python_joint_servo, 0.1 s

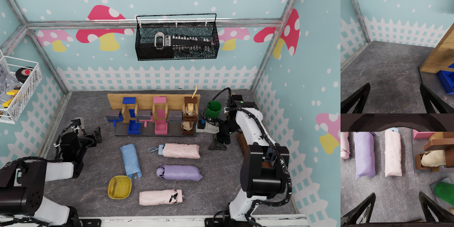R joints -4 97 79 -69 -29 -90, 322 -245 130, 6 47 -88, 100 -8 3, 92. L joints 1 89 23 47 -2 -5, 397 314 95, 94 4 -33, 7 -99 8, 96. Camera -116 -70 882, 61 0 -79, -1 -100 0
right.servo_j([-0.073, 1.696, 1.381, -1.206, -0.498, -1.567])
right.gripper.move(0.092)
left.servo_j([0.010, 1.545, 0.395, 0.816, -0.033, -0.092])
left.gripper.move(0.096)

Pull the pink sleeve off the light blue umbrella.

right.servo_j([-0.071, 1.701, 1.387, -1.247, -0.524, -1.572])
right.gripper.move(0.091)
